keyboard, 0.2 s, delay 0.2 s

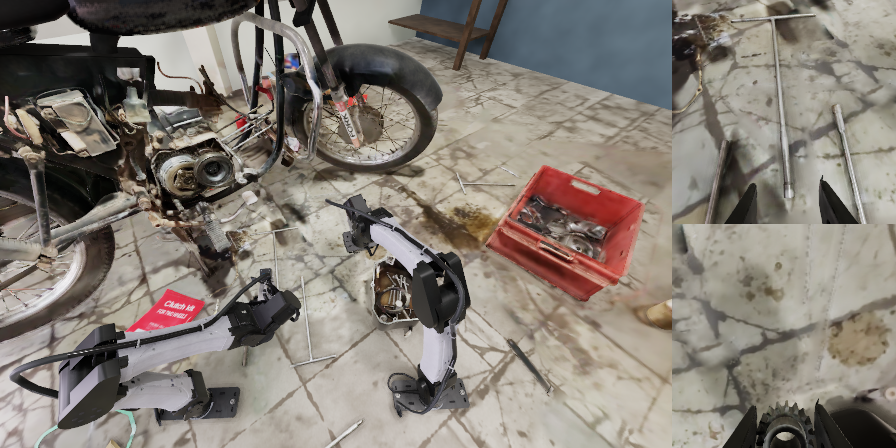R 62 739 540, -11 92 37, 96 1 28, 36. L -194 751 362, -10 63 77, 99 1 12, 39. Camera 872, 0 76 65, 100 0 0

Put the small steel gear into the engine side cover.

R> d25 r1 s14 k1 e3 x36
